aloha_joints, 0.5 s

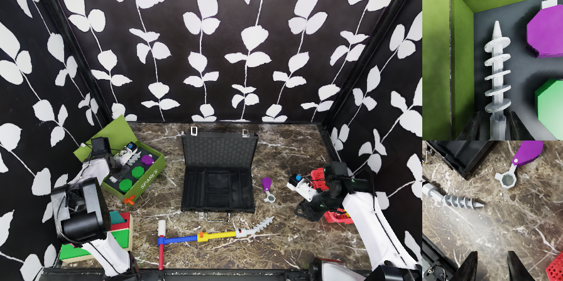R joints -5 67 52 -67 -20 -46, 207 -269 132, 17 32 -93, 66 -74 -13, 32. L joints 18 100 65 -24 8 52, 407 419 79, 51 2 -86, -49 -81 -31, 33. Camera -114 51 893, 64 -1 -77, 0 -100 1
[0.322, 1.754, 1.139, -0.425, 0.144, 0.904, 0.36, -0.092, 1.161, 0.904, -1.170, -0.344, -0.799, 0.35]

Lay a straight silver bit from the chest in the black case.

[0.323, 1.768, 1.124, -0.413, 0.144, 0.910, 0.00, -0.092, 1.161, 0.904, -1.170, -0.344, -0.799, 0.36]
